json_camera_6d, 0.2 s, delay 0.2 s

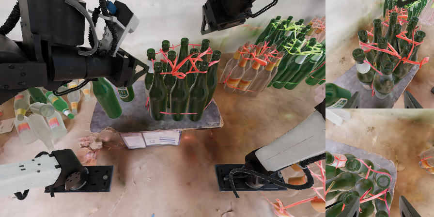R 145 -236 429, -19 5 98, 93 -32 19, 52. L -66 -116 375, 61 -23 76, 72 56 -41, 56. Camera 543, -3 -56 -83
{"right": {"position": [0.145, -0.236, 0.429], "rotation": [-0.321, -0.947, -0.016, 0.929, -0.318, 0.190], "gripper": 0.052}, "left": {"position": [-0.066, -0.116, 0.375], "rotation": [0.334, -0.793, -0.509, 0.720, 0.563, -0.406], "gripper": 0.056}}

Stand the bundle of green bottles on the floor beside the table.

{"right": {"position": [0.144, -0.235, 0.432], "rotation": [-0.322, -0.947, -0.006, 0.929, -0.318, 0.191], "gripper": 0.052}, "left": {"position": [-0.066, -0.116, 0.375], "rotation": [0.334, -0.793, -0.509, 0.720, 0.563, -0.406], "gripper": 0.056}}
